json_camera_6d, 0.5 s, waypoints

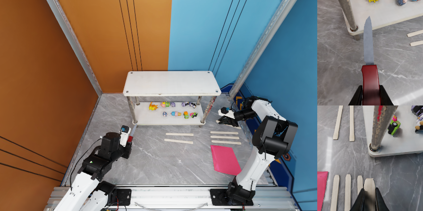R 397 104 811, -67 38 65, 12 -80 59, 16. L -165 206 685, 23 -5 97, 94 25 -22, 26. Camera 797, -1 -64 -77
{"right": {"position": [0.397, 0.104, 0.811], "rotation": [-0.736, -0.472, -0.485, 0.122, -0.798, 0.590], "gripper": 0.016}, "left": {"position": [-0.165, 0.206, 0.685], "rotation": [0.234, -0.966, -0.107, 0.943, 0.253, -0.215], "gripper": 0.026}}

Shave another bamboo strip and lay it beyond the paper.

{"right": {"position": [0.390, 0.138, 0.877], "rotation": [-0.718, -0.507, -0.477, 0.105, -0.757, 0.645], "gripper": 0.000}, "left": {"position": [-0.166, 0.206, 0.685], "rotation": [0.233, -0.966, -0.109, 0.944, 0.251, -0.214], "gripper": 0.000}}
